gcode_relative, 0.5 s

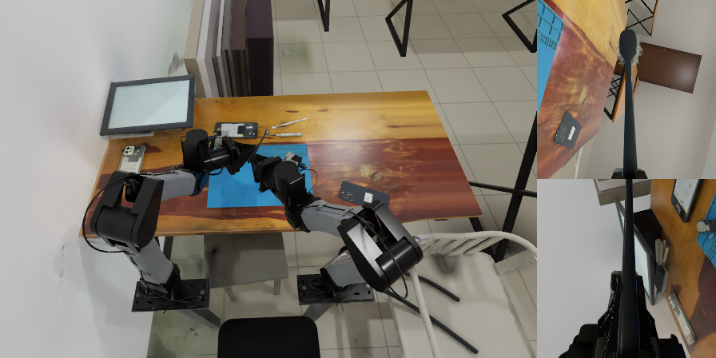R 336 -14 183, 83 53 -18, -25 8 -96, 12. L 380 -12 172, 44 -88 -20, 26 -9 96, 9. Camera -168 -43 890, 52 -1 -85, -4 -100 -1

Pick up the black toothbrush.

T1 G91 G1 X0.0 Y0.0 Z0.0 A0.0 B0.0 C0.0 S43.6
T2 G91 G1 X0.0 Y1.3 Z0.7 A0.1 B0.2 C0.0 S1.8
